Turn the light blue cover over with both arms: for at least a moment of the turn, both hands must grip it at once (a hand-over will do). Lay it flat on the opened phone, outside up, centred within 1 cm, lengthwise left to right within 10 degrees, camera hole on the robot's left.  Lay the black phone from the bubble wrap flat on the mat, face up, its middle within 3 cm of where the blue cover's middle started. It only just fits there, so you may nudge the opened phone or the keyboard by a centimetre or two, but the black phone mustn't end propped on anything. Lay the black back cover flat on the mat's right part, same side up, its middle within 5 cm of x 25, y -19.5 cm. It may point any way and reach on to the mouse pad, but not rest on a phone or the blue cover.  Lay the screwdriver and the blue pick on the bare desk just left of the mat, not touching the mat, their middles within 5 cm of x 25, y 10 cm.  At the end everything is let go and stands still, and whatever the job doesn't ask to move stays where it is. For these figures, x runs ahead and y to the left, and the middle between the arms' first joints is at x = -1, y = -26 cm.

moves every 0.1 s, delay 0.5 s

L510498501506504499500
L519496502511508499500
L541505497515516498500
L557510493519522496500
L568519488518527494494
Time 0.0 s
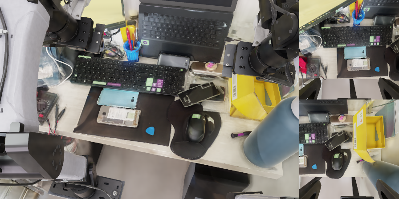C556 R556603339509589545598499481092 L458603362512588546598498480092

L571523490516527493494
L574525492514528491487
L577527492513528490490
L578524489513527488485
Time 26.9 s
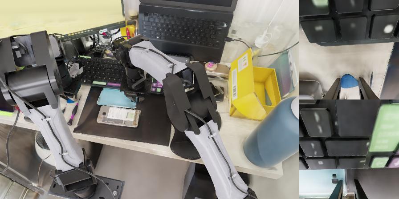C556 R487677368500600498599499486006 L427678370500600500598500478029

R502502501
R503502501
R502502501
R502502501
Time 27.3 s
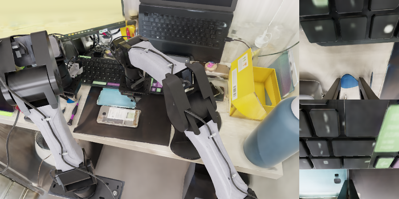C556 R487677368500600498599499486002 L427678370500600500598500478029

R502502501
R503498502 L500501500500499500514
R503494503 L500501500500499500507
R499481506502500502499 L501497499
R496467509503501504499 L502493498
R489450515508505517499 L505477491497498497500
R484439521512509530499 L508462484495496495500
R487439518513511537499 L513448485496485489500
R490434521515513542499 L516439487499474485500
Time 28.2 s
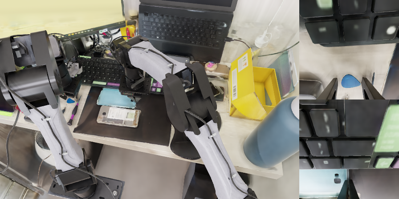C556 R487677368500600498599500486002 L427678370500600500598500478037

R492435522517512544499 L518439490501463480500
R491441518516510545499 L520444490501458477500
R493445514516507546499 L525450490499456475509
R495445512518505546499 L529452490498456474509
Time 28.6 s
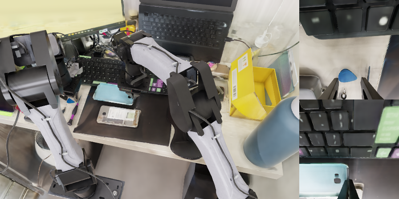C556 R486669367486599499597514480002 L428674368503600495598496480036

R499445509519503545499 L534450492497457473517
R501443507521501544499 L536448494496457472512
R502444505523498542499 L540447493494458470519
R505446502524496539499 L543448493492459468513
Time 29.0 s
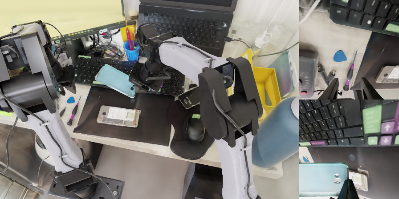C556 R488660367454588510583547468002 L431663366522598499596478515039

R508449499525494536499 L549450491488462466520
R510451497526492534499 L554453488485464464513
R513452494527490531499 L560457485480468461516
R515453490528489529499 L565457486478471460510
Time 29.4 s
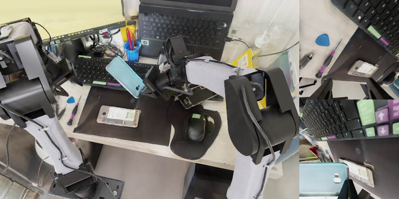C556 R493657363428567519559573465002 L439654365543590508575459551061

R517456487528489526499 L572458487474478460508
R518462484527488523499 L577459487471482459500
R517471487522491517499 L579462487467489461500
R516483489516493512499 L579466486465493463500
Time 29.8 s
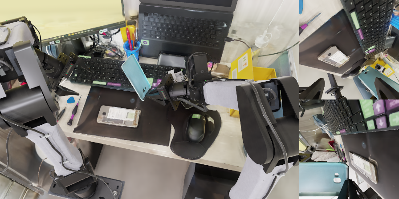C556 R498656360413542524535589472002 L450644364564575517538450577085

R510487493512495507499 L575469488466498468500
R506488496510496505499 L571476489465502472500
R503485499510496503499 L552482492474503480500
R502487499509497503499 L536486493483503487500
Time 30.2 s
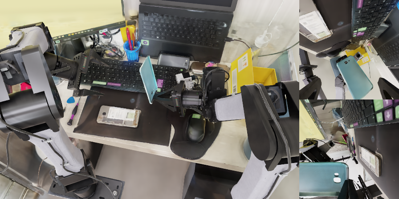C556 R504652355405520524517597485002 L471638361584554511510465593091

R503489500508497502499 L518484496492500491500
R503489500508498502499 L509485497496499493500
R503491500507498502499 L506486498497499495500
R501492501506499501499 L505487497497499495500
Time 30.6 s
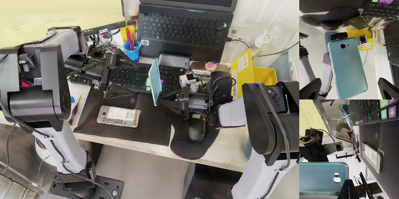C556 R506651353404515522513599488002 L494635357594533493510494599091

R500495500504499500499 L505488497497499496500
R500498500 L505487497498499496500
L504489497498499496500
L503490497
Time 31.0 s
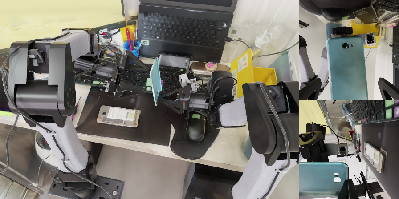C556 R506650353403513521511599492002 L497634357595529490511498599091

L501492497
L501494497
L500496497
L500498497
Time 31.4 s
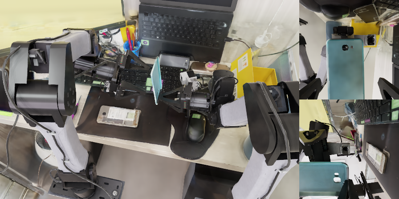C556 R506649353403511521511599495002 L498633357596527490510500600091

L500500498
L500501498
R500498501 L500501498
R500498501 L500501498
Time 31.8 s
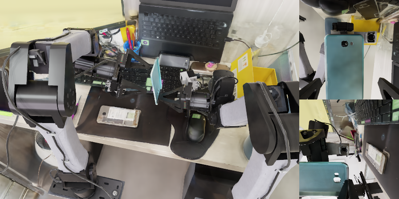C556 R506649353403511521511599496002 L498631357597525491509500600091

R500497502 L500502498
R500497502 L500502499
R500498502
R500498502
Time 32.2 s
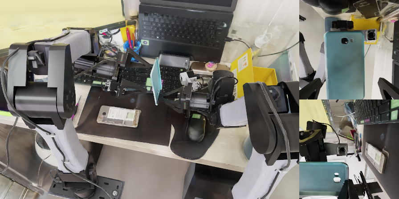C556 R506649353403512521511599494002 L498630357597525491509499600091

R500499502
hold
hold
hold
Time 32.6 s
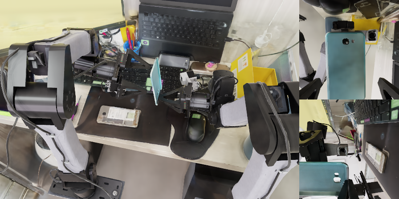C556 R506649353403512521511599495002 L498631356597525491509500600091

hold
R499499501 L501501499500501501500
R498500500 L502501498501502501500
R497500499501499500499 L503501498
R497499498 L503501498501502501500
R496499497 L503501498501502501500
R496499497 L503501497501502501500
R495499497500498501499 L504501497501503501500
R495499497 L504501497
R494499496 L504501497
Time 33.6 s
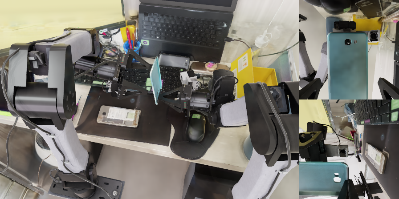C556 R506649353403512521511599495002 L499631356596525490511500599091

R493499496 L503501498501502501500
R493499495501497501499 L503501498502502501500
R493500495501497500499 L504501498502503500500
R493500495 L504501498502503500500
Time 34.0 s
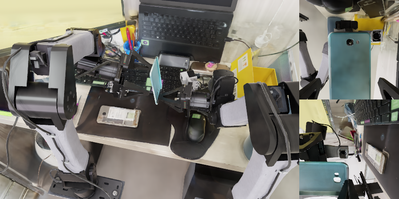C556 R506649353403512521511599495002 L500631354596525487513501599091

R493500495 L504500497502503500500
R494500495 L503501499
R494500496 L503501499
R495500496 L502501500
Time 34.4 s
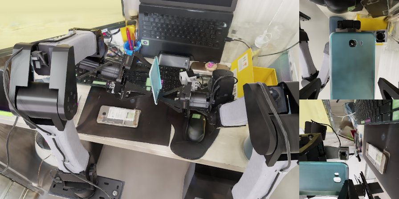C556 R506648353403512521511599495002 L502631353596525485515501599091

R495500496
R496500497
R498500498
hold
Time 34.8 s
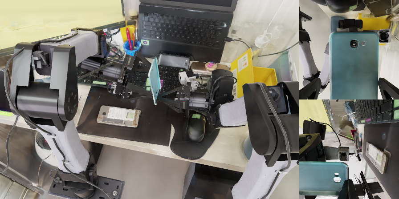C556 R505648353403512520511599495002 L503631353596525484517501599091

hold
L499501502501500501475
L499501502502500501475
L499501502501500501485
